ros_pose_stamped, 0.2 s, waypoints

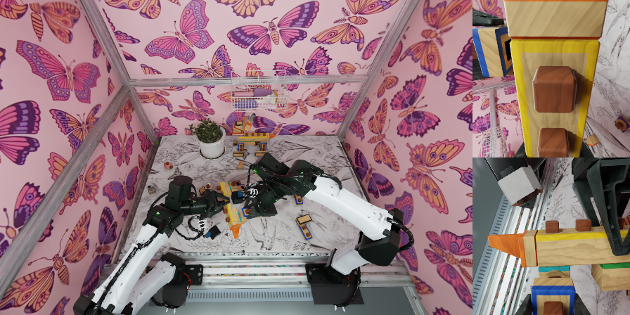R 144 26 279, -14 57 -81, 97 23 -1, 31. L 190 100 250, 27 -87 -42, -13 40 -91, 31. Camera -121 59 908, 62 1 -79, -1 -100 -2
right_pose: {position: {x: 0.1440, y: 0.0263, z: 0.2790}, orientation: {x: -0.591, y: -0.746, z: -0.187, w: 0.244}}
right_gripper: {position: 0.0307}
left_pose: {position: {x: 0.1901, y: 0.1003, z: 0.2498}, orientation: {x: -0.126, y: 0.832, z: -0.534, w: 0.079}}
left_gripper: {position: 0.0312}

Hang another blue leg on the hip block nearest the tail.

right_pose: {position: {x: 0.1450, y: 0.0272, z: 0.2778}, orientation: {x: -0.592, y: -0.746, z: -0.184, w: 0.244}}
right_gripper: {position: 0.0000}
left_pose: {position: {x: 0.1903, y: 0.1002, z: 0.2497}, orientation: {x: -0.126, y: 0.832, z: -0.534, w: 0.080}}
left_gripper: {position: 0.0000}
